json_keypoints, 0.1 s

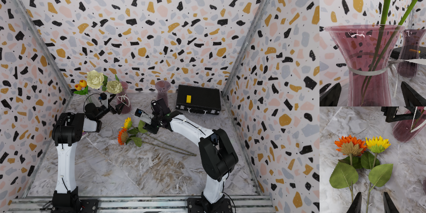R 366 -4 151, 33 58 -74, 93 -34 16, 33. L 577 172 128, 71 -69 12, -70 -71 1, 97. Camera -132 -60 888, 65 -2 -76, -1 -100 2
{"right": {"points": [325.7, -74.3, 239.5, 341.4, 4.4, 146.4, 390.5, -13.3, 154.7]}, "left": {"points": [491.8, 255.0, 112.9, 536.0, 130.1, 128.4, 617.8, 213.3, 126.7]}}

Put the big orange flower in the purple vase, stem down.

{"right": {"points": [315.3, -75.5, 225.1, 318.5, -12.6, 119.6, 368.8, -28.5, 124.9]}, "left": {"points": [468.3, 279.3, 117.5, 511.1, 153.7, 134.5, 594.4, 237.8, 134.4]}}
